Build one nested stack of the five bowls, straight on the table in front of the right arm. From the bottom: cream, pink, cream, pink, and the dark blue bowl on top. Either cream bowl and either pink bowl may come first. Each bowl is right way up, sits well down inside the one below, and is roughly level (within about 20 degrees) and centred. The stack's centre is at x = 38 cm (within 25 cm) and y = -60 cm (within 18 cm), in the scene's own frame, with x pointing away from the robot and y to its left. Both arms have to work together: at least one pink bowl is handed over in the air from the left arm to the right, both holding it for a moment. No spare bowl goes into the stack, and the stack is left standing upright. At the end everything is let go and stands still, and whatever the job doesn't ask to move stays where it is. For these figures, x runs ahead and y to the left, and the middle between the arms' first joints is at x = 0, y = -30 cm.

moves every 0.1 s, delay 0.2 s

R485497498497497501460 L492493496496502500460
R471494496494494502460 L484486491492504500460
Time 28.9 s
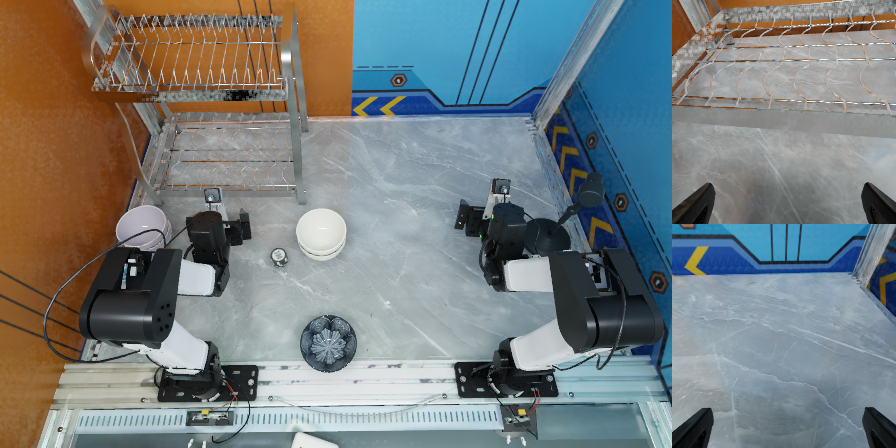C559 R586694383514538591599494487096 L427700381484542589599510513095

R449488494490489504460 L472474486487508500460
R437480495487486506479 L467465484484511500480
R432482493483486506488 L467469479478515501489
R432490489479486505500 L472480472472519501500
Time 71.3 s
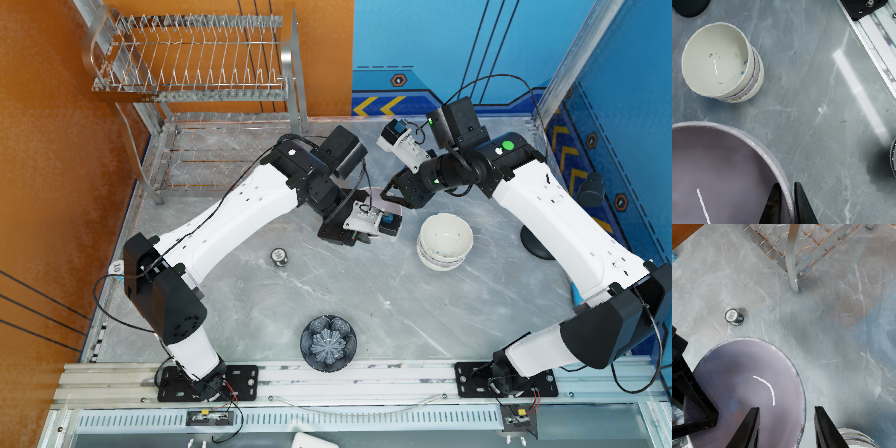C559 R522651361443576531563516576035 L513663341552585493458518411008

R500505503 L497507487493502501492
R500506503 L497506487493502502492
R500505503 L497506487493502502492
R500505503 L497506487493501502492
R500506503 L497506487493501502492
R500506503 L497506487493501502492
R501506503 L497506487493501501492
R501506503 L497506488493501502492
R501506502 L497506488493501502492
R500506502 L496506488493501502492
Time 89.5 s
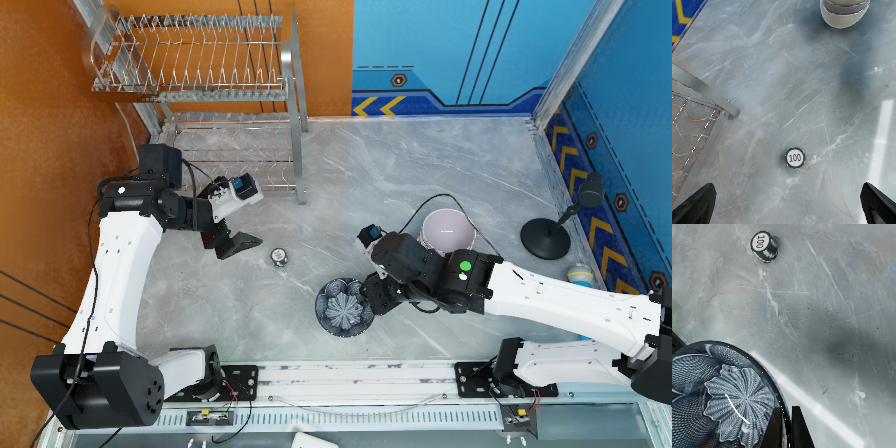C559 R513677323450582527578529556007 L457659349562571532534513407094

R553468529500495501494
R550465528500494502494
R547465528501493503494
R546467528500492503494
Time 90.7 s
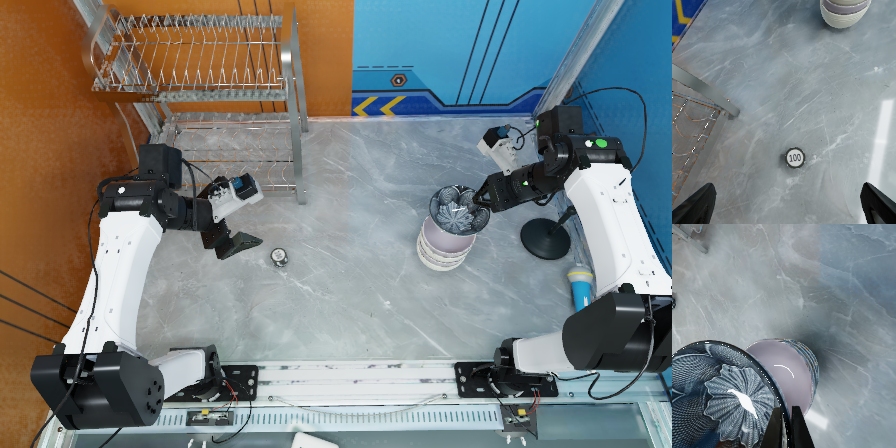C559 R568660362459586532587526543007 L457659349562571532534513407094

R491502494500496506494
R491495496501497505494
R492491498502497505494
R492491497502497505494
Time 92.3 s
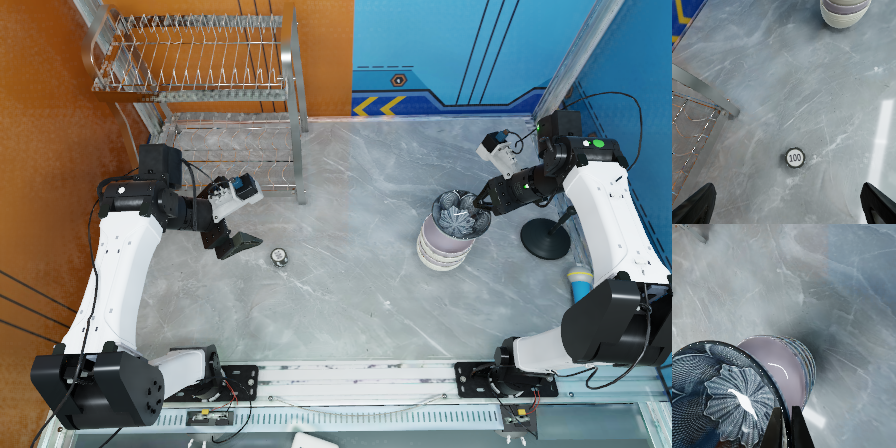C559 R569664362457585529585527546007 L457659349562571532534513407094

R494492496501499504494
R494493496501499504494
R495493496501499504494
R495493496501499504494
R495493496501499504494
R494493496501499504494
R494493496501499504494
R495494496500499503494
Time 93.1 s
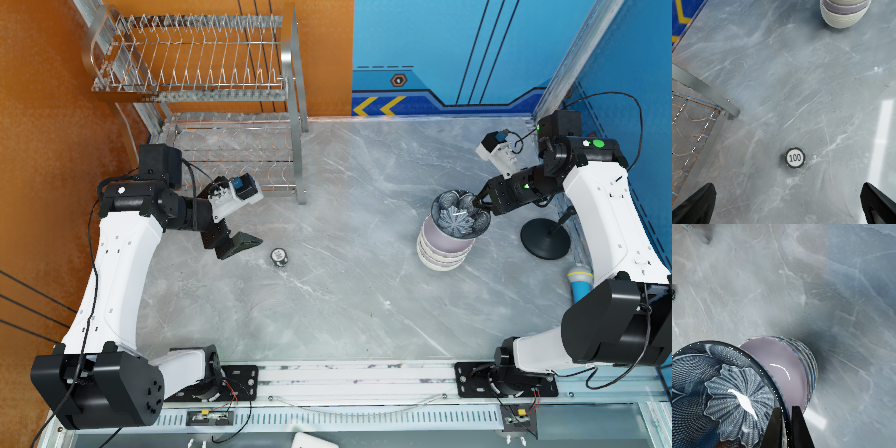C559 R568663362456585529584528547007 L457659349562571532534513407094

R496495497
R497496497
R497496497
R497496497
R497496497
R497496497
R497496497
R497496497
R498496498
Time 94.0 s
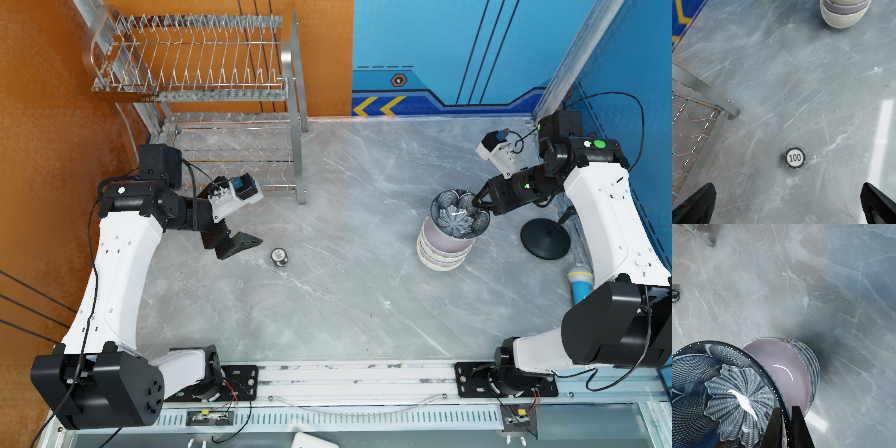C559 R568663362455584530583528547007 L457659349562571532534513407094

R498496499
R499496500
R500496501
R500496501
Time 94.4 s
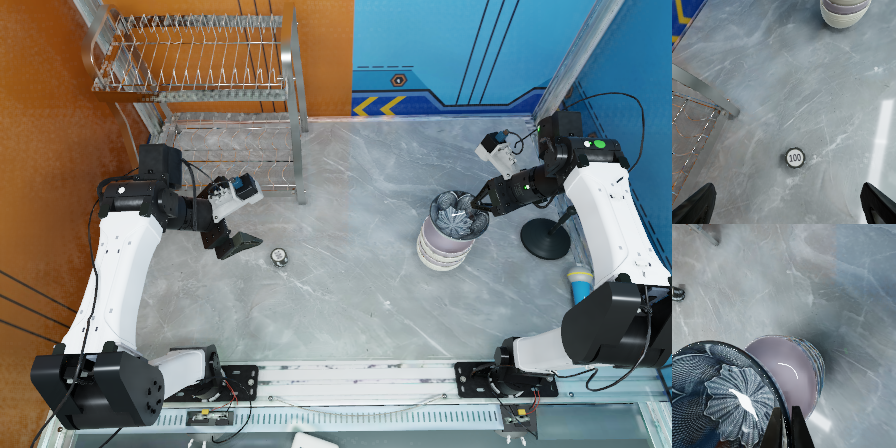C559 R567663361453584528583530547007 L457659349562571532534513407094

R500496501
R500496501
R500496501
R500496501
R501508506
R501521510500500499494
R502533511499500498494
R502542511497500498494
R502541510498500498494
R501538510
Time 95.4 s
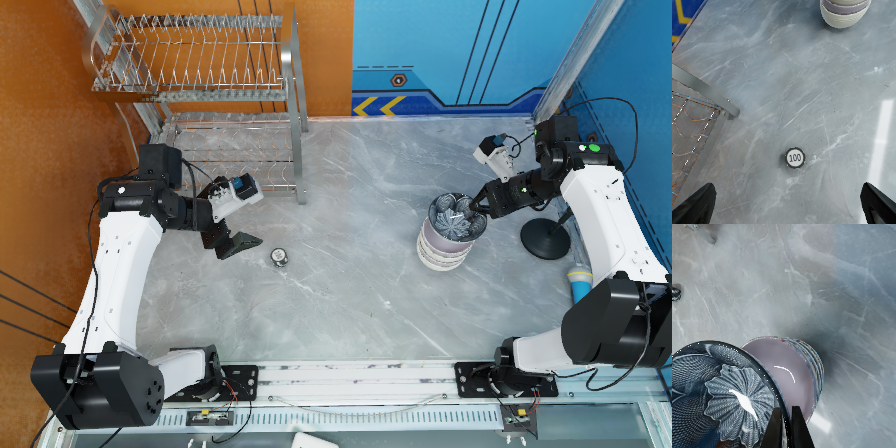C559 R567667362453584528583531547007 L457659349562571532534513407094

R501530508
R501524508
R502517507
R502514505
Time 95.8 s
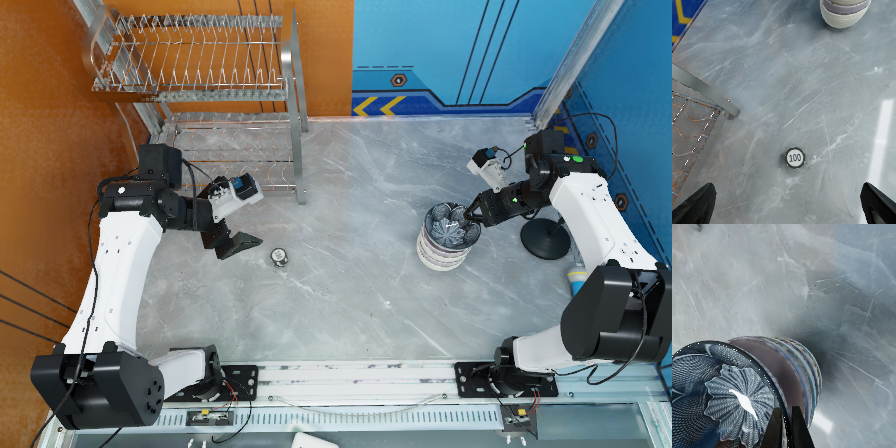C559 R567676362453584526583532547007 L457659349562571532534513407094

R501512504499500498530
R501512502498500498530
R501512501497500498522
R502513501497500497500
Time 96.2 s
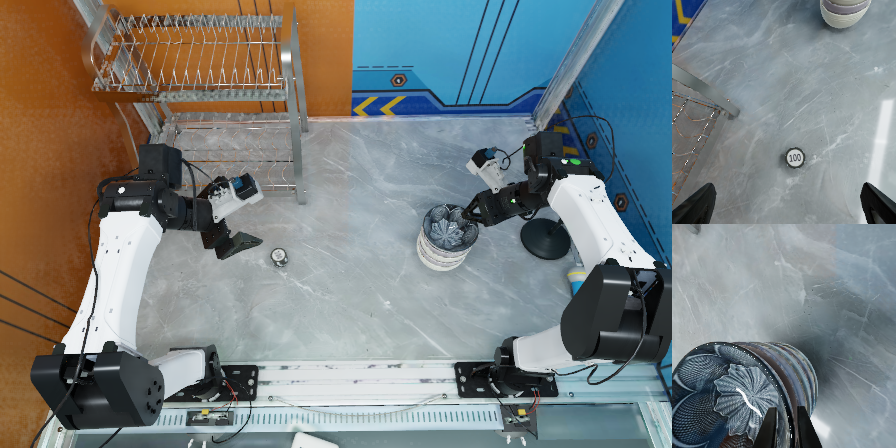C559 R567677364453583528582531548024 L457659349562571532534513407094

R502513501497501497500
R502513501497501497500
R506500502497501497500
R510487504497500497500
R520479490497501497540
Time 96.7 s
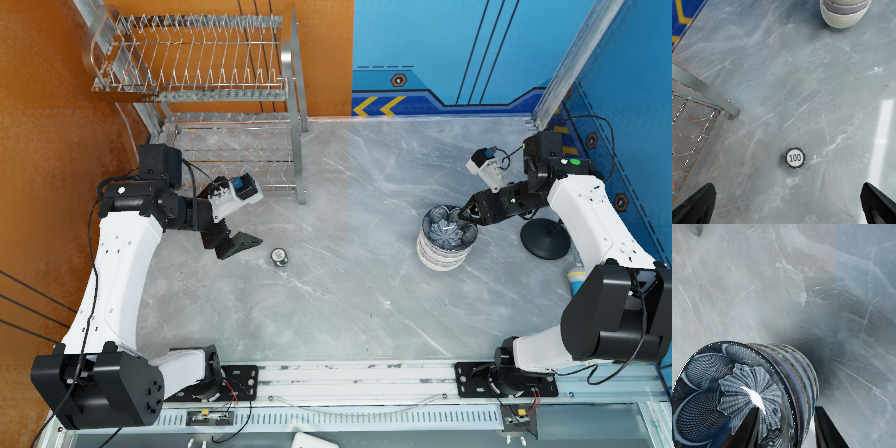C559 R567677364452583528582531548035 L457659349562571532534513407094

R528480473496500497540
R530493458493500497540
R525496455494498497521
R516500464496497498512
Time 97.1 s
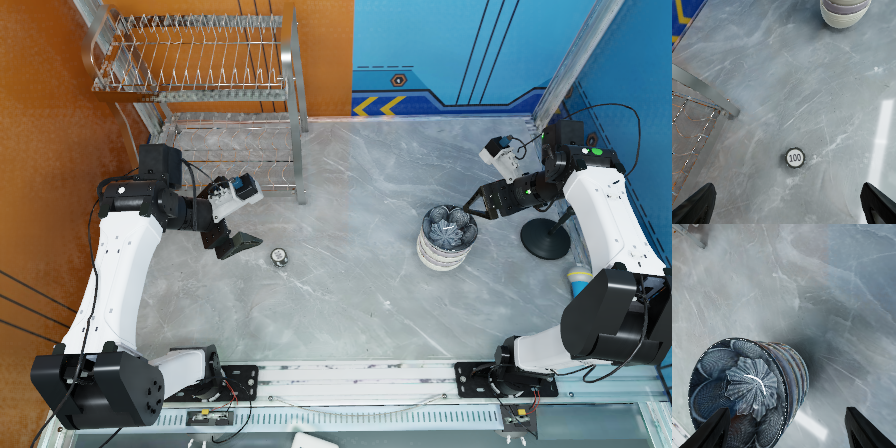C559 R573668363453583531583530546079 L457659349562571532534513407094

R510505471495496498500
R506509478494496498500
R504512482494497499500
R503512487494498499500
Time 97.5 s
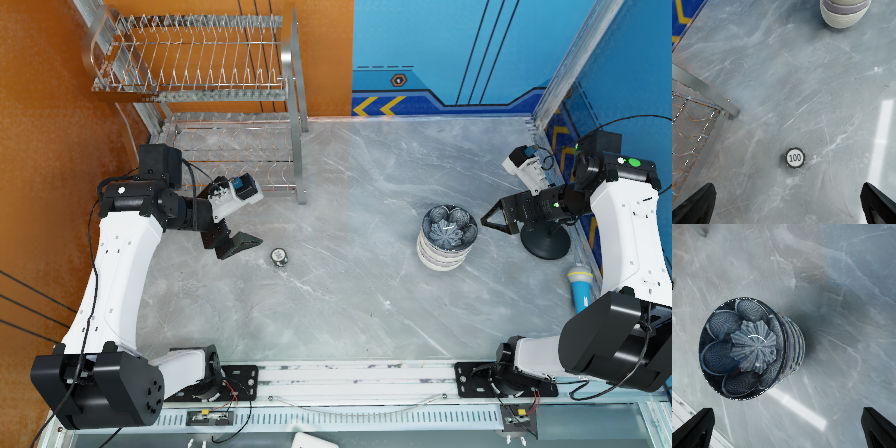C559 R579664354454583532584529546094 L457659349562571532534513407094

R502511489495499499500
R502511492495499498500
R502511492495499498500
R502511493495499498500
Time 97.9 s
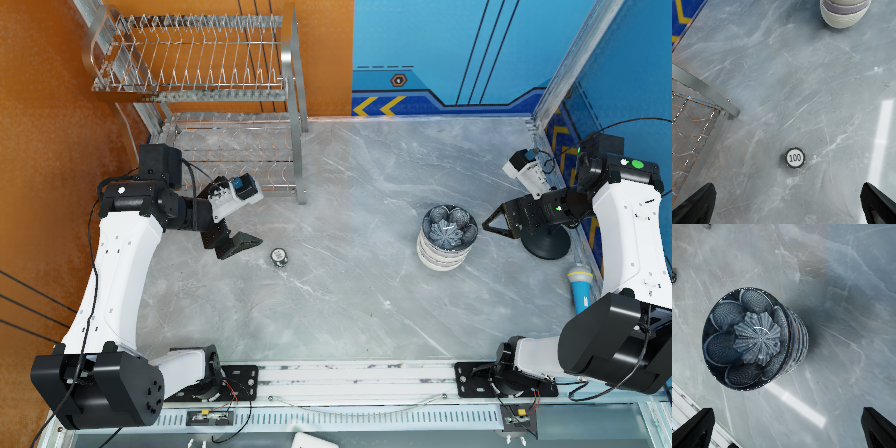C559 R579664352453583530583529548094 L457659349562571532534513407094

R502511493495500498500
R502511493495500498500
R503511493495500498500
R503511493495500498500
R503511493495500498500
R502511493495500498500
R502511493495500498500
R502511493495500498500
R503511493495500498500
R503512493495500498500
R503510494495500498500
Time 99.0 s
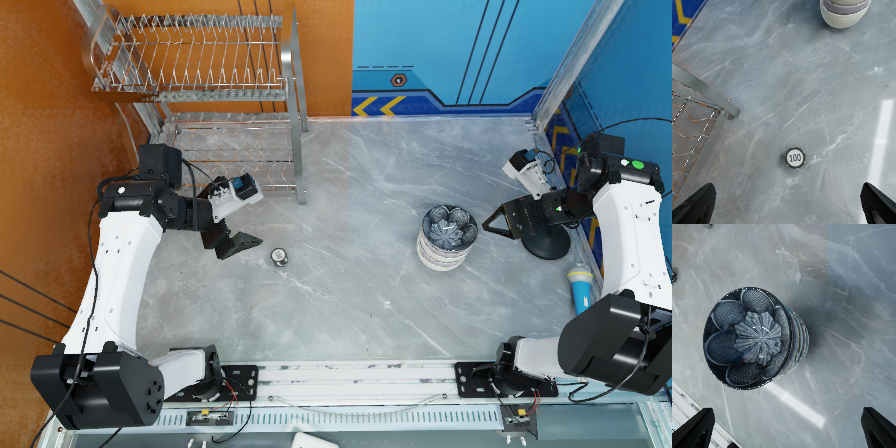C559 R579664352453583530583529548094 L457659349562571532534513407094

R503509495496500498500
R503508496496500498500
R503508496496500498500
R503508496496500498500
R503508496496500498500
R503508496496500498500
R503508496497500498500
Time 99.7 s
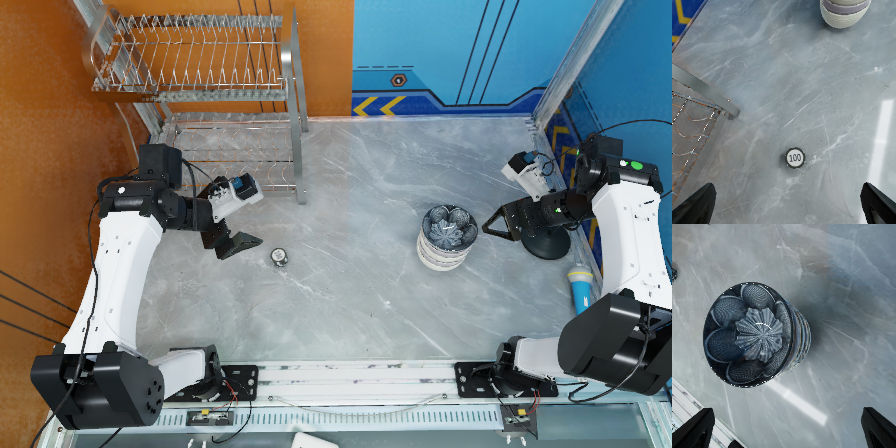C559 R578665351453583529583530548094 L457659349562571532534513407094

done
